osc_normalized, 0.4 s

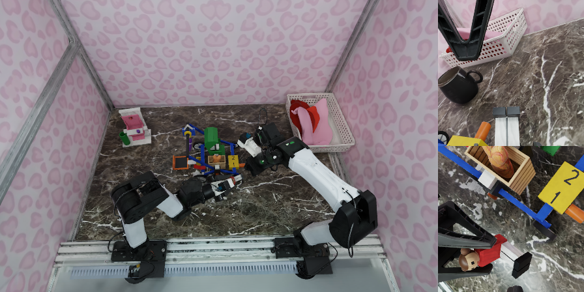R 256 -105 186, 19 48 -86, 62 -73 -27, 1. L 232 -50 122, 46 -88 -13, -83 -37 -41, 35. Camera -178 11 986, 55 -1 -83, -2 -100 0

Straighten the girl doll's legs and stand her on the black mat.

[-0.055, 0.050, -0.038, 0.023, 0.038, -0.047, 0.97, 0.003, -0.002, -0.001, 0.009, -0.002, 0.001, 1.00]
